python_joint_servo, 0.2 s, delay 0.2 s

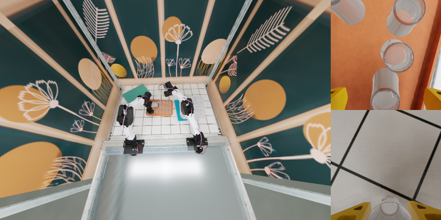R joints 28 149 136 -44 0 0, 568 -38 48, 49 23 -84, 43 -90 0, 31. L joints -20 109 78 -48 18 60, 347 126 58, 5 -35 -94, -99 -14 0, 69. Camera -167 -11 946, 49 0 -87, -3 -100 -2
right.servo_j([0.482, 2.604, 2.370, -0.765, -0.002, 0.001])
right.gripper.move(0.031)
left.servo_j([-0.342, 1.910, 1.358, -0.846, 0.317, 1.055])
left.gripper.move(0.069)

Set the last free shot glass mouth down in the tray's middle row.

right.servo_j([0.460, 2.482, 2.296, -0.762, -0.099, 0.035])
right.gripper.move(0.018)
left.servo_j([-0.292, 1.809, 1.365, -0.887, 0.449, 1.028])
left.gripper.move(0.070)
